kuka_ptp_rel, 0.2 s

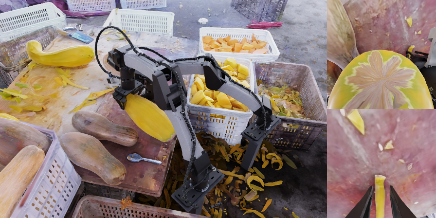R joints 35 151 138 -68 5 27, 451 78 334, 18 1 -98, 14 -99 2, 35. L joints -2 124 121 -85 -1 -12, 425 207 461, 3 2 -100, 17 -99 -1, 83. Camera -281 673 1210, 53 -50 -69, -68 -73 1

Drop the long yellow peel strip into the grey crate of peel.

R: PTP_REL {A1 0.02, A2 -0.05, A3 -0.68, A4 0.75, A5 0.00, A6 0.02}
R: GRIP(34.8)
L: PTP_REL {A1 0.02, A2 -0.02, A3 -0.05, A4 0.02, A5 0.00, A6 0.02}
L: GRIP(41.6)
